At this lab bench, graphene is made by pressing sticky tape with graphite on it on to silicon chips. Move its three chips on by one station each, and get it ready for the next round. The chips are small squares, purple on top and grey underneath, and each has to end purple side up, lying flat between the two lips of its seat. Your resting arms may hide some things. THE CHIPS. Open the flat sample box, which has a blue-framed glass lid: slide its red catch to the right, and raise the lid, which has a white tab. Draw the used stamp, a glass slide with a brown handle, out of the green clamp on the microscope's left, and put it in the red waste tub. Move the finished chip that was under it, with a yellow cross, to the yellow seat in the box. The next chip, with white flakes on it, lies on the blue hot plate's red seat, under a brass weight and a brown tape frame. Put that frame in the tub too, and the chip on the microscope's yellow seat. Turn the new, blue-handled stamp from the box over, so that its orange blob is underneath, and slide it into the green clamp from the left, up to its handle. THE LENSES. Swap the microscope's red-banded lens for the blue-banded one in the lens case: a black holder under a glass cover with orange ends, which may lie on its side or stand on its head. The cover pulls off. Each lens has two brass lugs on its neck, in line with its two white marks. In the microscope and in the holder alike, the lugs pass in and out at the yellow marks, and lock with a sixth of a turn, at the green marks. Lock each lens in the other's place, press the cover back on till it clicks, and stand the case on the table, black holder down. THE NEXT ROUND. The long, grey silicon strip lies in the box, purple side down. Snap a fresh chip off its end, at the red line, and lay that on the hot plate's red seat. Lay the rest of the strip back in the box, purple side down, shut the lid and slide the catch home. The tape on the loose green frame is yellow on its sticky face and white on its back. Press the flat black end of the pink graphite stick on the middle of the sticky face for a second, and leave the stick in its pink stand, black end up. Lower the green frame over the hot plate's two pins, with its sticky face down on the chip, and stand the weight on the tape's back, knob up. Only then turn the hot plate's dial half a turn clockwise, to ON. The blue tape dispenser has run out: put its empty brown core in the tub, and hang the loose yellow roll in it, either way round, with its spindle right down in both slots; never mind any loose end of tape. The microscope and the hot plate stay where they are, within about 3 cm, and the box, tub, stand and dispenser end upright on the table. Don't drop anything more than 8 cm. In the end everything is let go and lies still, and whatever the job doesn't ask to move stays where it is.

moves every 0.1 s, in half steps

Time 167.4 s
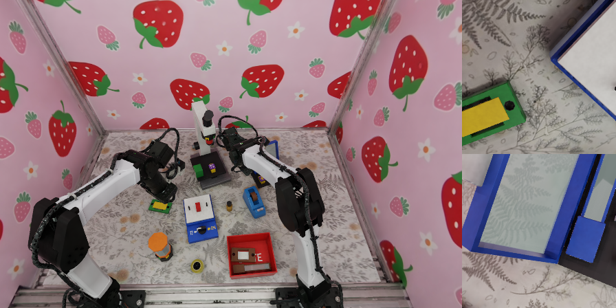C550 R515695405520583553566528431036 L443692364510598515582500443042

R535544488462528507500
R531542488462526505500
R529538499466526506500
R528536493471520503500
R527538485471518503500
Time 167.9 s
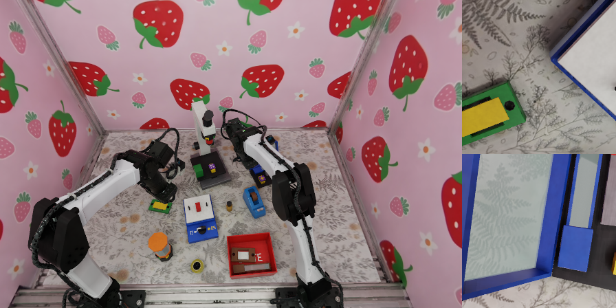C550 R518696408521590538551523417036 L443692364510598515582500443042

R523536484471516503500
R522534494473518503500
R525536497473518503500
R528538493471518503500
R525538486473514501500
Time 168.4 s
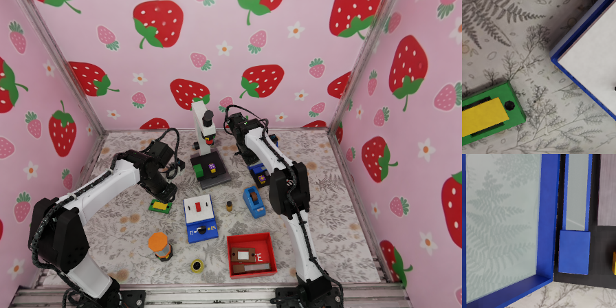C550 R520696411520593531542520411036 L443692364510598515582500443042

R520538479476508499500
R517536475478504496500
R514534480482502497500
R511532486484502497500
R510532488484502497500
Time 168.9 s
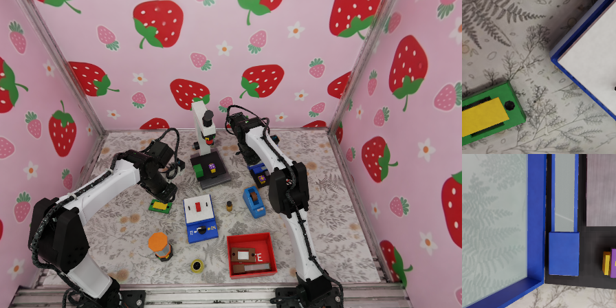C550 R521697410521594527540517410036 L443692364510598515582500443042

R510532488484502497500
R510532488486502497500
R512532488486502497500
R512534488486502497500
R510534488486502497500
R512534488486502497500
R512534488486502497500
R512534488484500497500
R512534488484500497500
R512532488486500497500
R512532488487502495500
R512532488487502495500
R512532488487500495500
R512532488487500495500
R512532488487500495500
R512532488487500495500
R512532488487500495500
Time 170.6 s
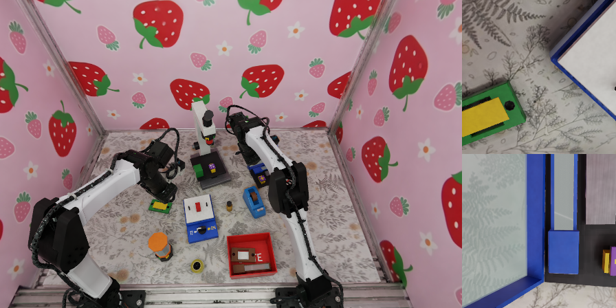C550 R521697410520594526539517409036 L443692364510598515582500443042

R512532488487500495500
R512526490488502498500
R507514493492500498500
R503500496
R498494500
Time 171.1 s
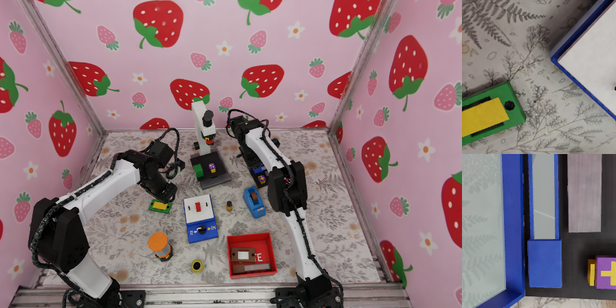C550 R523702408523595520539510408036 L443692364510598515582500443042

R498494502
R498492502
R501518506
R504538511
R504540511
R505538517
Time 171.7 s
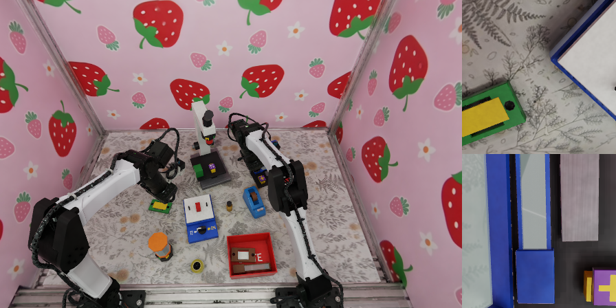C550 R524707408523596518538508408036 L443692364510598515582500443042

R502534521507498503500
R503536519506498503500
R501532518506498503500
R496516520507498503500
R497516516506498503500
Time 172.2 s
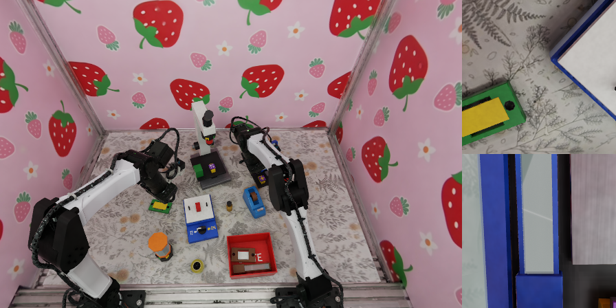C550 R525713409523595519538510408036 L443692364510598515582500443042

R498518512
R498520510
R500522508
R498522508
R498522508
